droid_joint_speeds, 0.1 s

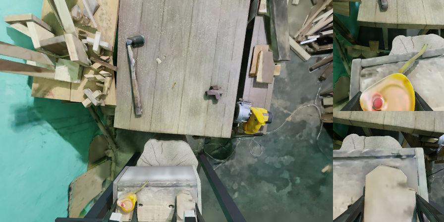R joints 81 88 38 -34 34 78, 128 -78 18, 56 1 -83, 2 -100 0, 66. L joints -81 71 21 -26 -41 -69, 136 136 22, 68 -8 -73, -12 -99 0, 65. Camera 492 -31 500, -5 4 -100, 0 -100 -4

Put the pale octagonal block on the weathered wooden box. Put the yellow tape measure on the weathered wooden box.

[0.01, -0.01, 0.01, -0.04, 0.01, 0.02, 0.72, -0.01, -0.01, 0.00, 0.00, -0.01, -0.03, 0.73]
